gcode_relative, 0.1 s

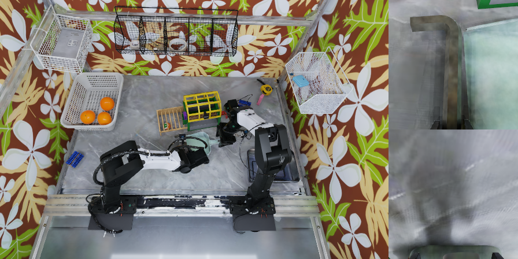R 306 -172 41, -6 34 -94, -99 -15 1, 56. L 243 5 26, 64 7 -77, 8 -100 -2, 16. Camera -161 -26 981, 49 -2 -87, 0 -100 2

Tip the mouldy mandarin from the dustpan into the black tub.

T1 G91 G1 X-0.1 Y0.0 Z0.4 A0.0 B0.0 C0.0 S55.5
T2 G91 G1 X0.0 Y0.0 Z0.0 A0.0 B0.0 C0.0 S0.0
